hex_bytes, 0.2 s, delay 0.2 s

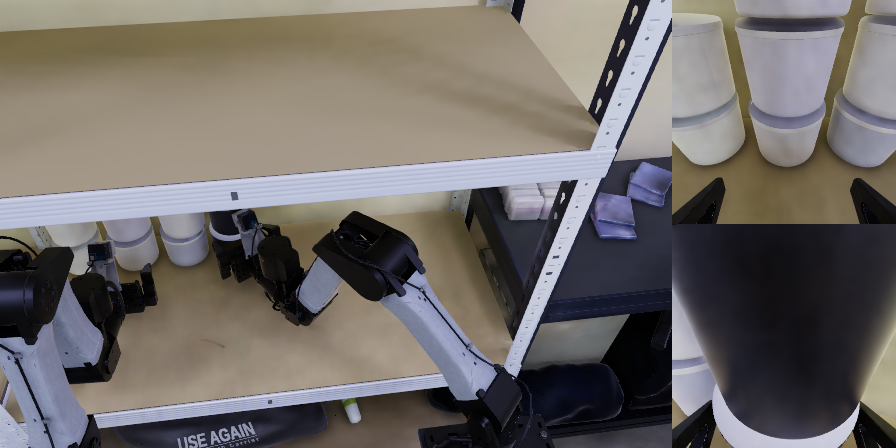R -205 823 794, -59 8 80, 80 1 60, 95. L -409 809 688, -12 24 96, 99 0 12, 94. Camera 880, 0 70 71, 100 0 0

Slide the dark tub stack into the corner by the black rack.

7FC8008008007F67F8000800800800800800800000
